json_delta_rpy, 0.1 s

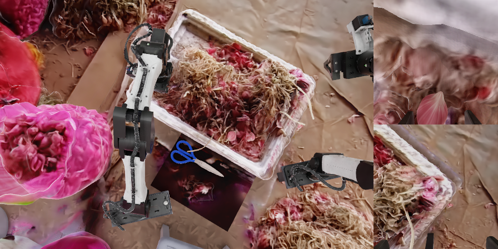R 275 -353 648, 46 0 -89, -1 -100 0, 94. L 406 150 404, -3 -7 -100, 92 -40 0, 49. Camera 16 151 1391, 23 -5 -97, -20 -98 1

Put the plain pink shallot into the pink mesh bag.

{"left": {"position": {"x": -0.7, "y": 0.7, "z": -0.9}, "grip": 0.43}}
